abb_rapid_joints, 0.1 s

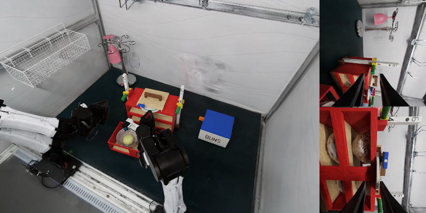R joints 51 107 34 71 31 -91, 343 -7 156, 93 36 -2, 1 4 100, 33. L joints -49 57 16 27 -57 -102, 279 202 193, 98 15 -13, 13 3 99, 34. Camera -134 -299 817, 61 30 -73, 44 -90 0
T_ROB_R: MoveAbsJ [51.1,106.8,34.1,71.1,30.8,-91.2], vmax, fine, tool0;
T_ROB_R: g_MoveTo 33.3;
T_ROB_L: MoveAbsJ [-48.6,57.1,16.2,27.2,-57.1,-101.6], vmax, fine, tool0;
T_ROB_L: g_MoveTo 34.3;

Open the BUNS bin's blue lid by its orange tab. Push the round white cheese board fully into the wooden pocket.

T_ROB_R: MoveAbsJ [56.7,101.5,28.9,70.8,37.8,-89.0], vmax, fine, tool0;
T_ROB_R: g_MoveTo 34.3;
T_ROB_L: g_MoveTo 34.4;
